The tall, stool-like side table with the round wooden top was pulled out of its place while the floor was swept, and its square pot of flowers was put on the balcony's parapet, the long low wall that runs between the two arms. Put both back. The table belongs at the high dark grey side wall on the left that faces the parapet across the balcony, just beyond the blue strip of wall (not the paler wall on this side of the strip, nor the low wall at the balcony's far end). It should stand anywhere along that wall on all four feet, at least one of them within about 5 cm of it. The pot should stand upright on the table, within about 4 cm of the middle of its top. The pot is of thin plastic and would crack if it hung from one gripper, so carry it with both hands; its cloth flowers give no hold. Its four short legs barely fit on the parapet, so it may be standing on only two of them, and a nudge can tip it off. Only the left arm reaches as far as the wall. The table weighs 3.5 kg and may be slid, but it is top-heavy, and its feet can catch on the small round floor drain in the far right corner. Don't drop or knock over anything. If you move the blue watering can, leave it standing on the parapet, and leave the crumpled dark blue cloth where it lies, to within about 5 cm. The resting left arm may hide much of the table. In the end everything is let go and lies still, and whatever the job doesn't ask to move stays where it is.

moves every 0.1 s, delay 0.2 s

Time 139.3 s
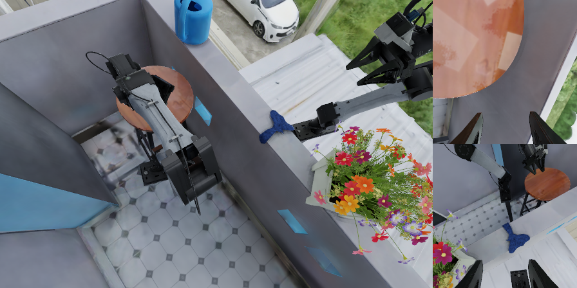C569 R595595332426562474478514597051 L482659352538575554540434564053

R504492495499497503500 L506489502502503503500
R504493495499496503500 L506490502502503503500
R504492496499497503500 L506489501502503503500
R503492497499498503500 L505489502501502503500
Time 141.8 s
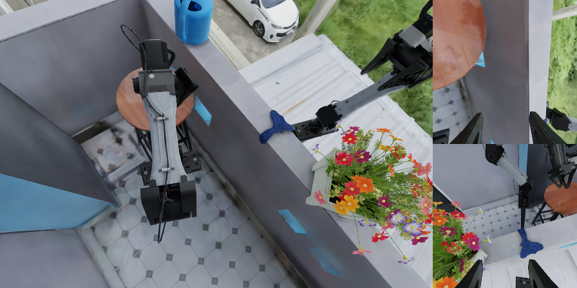C569 R599588324429555456456514589051 L500645349544574551567435536053

R502498481501488500500 L518487493506510506500
R501499482501489500500 L517485492507510506500
R502498479501488500500 L522485489508513507500
R505497474501485501500 L528481485510517508500
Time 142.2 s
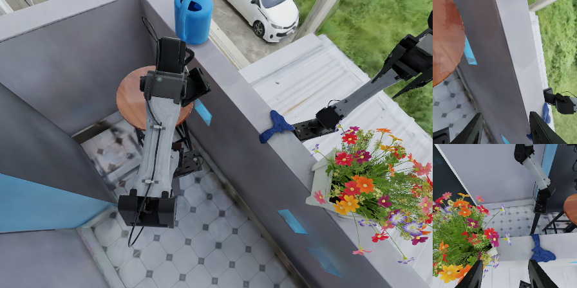C569 R602586317437553442439513578051 L508640346547573550576438520053

R507497472502483501500 L527480485512517508500
R507499472502485501500 L526480485513516508500
R508499471502484501500 L525480485513516508500
R510500470502484501500 L525479486514515508500
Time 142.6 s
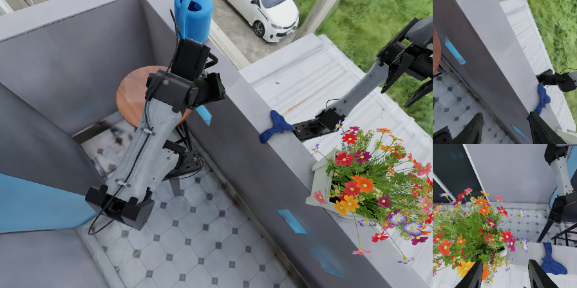C569 R606584309449550430424512564051 L520633339555571544581442492053

R512501469503484501500 L525481487514514508500
R509502477503488501500 L515490495510507506500
R510503477503489502500 L515490495510506505500
R513501475502487503500 L520487491512509505500
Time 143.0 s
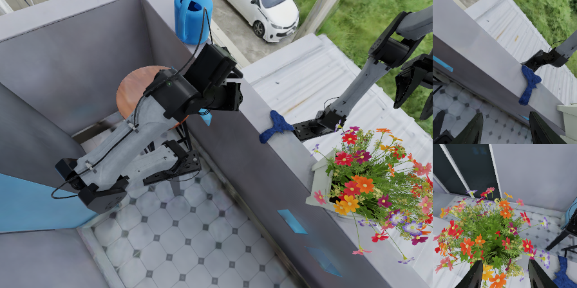C569 R611583300463550422413511548051 L530627331560569540580451465053

R511503479503490502500 L517488493510508504500
R511506477504490502500 L518488492511507504500
R515506472504488503500 L521487488512509504500
R513505476504489503500 L519488489511508503500
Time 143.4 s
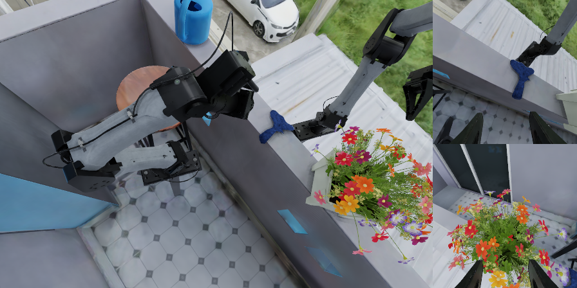C569 R615582294472549418408510537051 L536623326563568538576457452053

R516508475505489503500 L518489488512507503500
R520507473504488504500 L521488484513509503500
R519505476503489504500 L520489486512508502500
R519507476503489505500 L520490485513507503500
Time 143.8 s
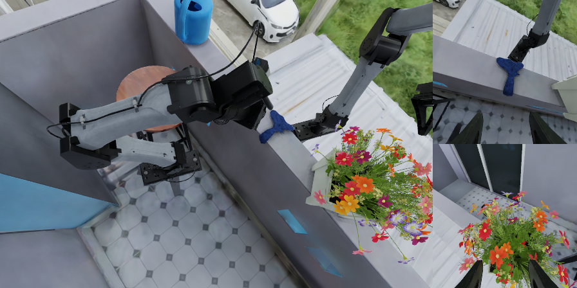C569 R621582286483549415403508524051 L544620317566566534568465435053

R522507474503488505500 L521489481514508503500
R522508475503489505500 L520488481513508502500
R524511475504489505500 L518491480514508502500
R526511475504489506500 L517491477515508502500
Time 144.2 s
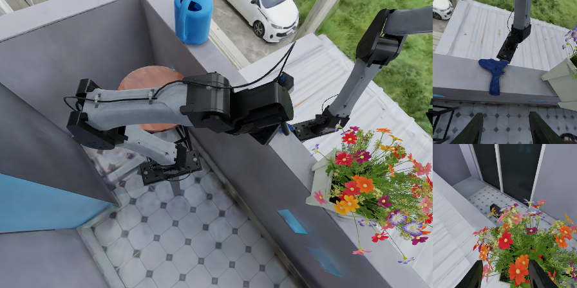C569 R629581278494548413401505509051 L553617307569565532558476422053

R526511477504489506500 L518491477515508502500
R517510483504493505500 L512494488512504502500
R508508490503496504500 L508495492511503501500
R503506494502498503500 L507495491510503500500
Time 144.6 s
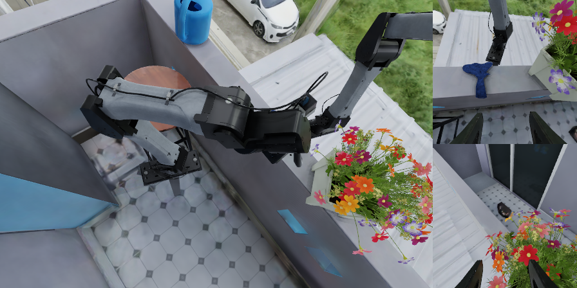C569 R637583271501551414400501500051 L558615298571563531550485415053

R501502499 L508496489510504501500
R501503499 L508497492509503501500
R501503499 L506497494508502501500
R501503499 L505497496508502500500
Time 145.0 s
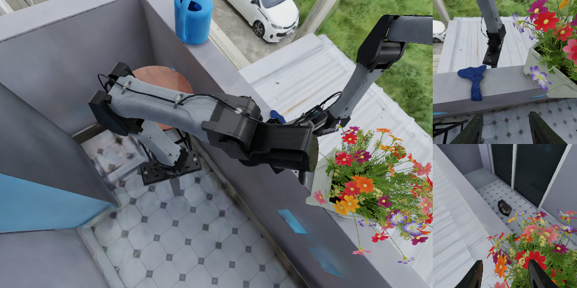C569 R637584270501552414400500499051 L560614293572562531546491412053

R501503499 L504498496507501500500
R500503499 L504498497507501500500
R500503499 L505498497506501500500
R500503499 L505498497506501500500
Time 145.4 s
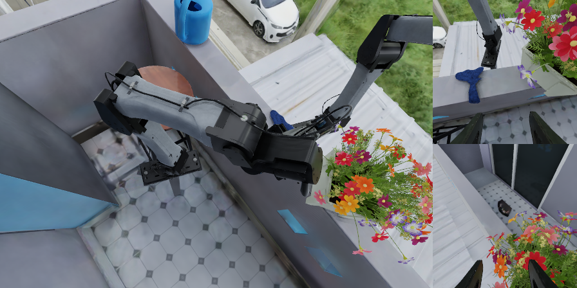C569 R637584270501551414400499498051 L561614290573561531543495410053

R500503499 L504498499505501500500
R500502499 L503498501505500500500
L502498503504500500500
L502498503504500500500
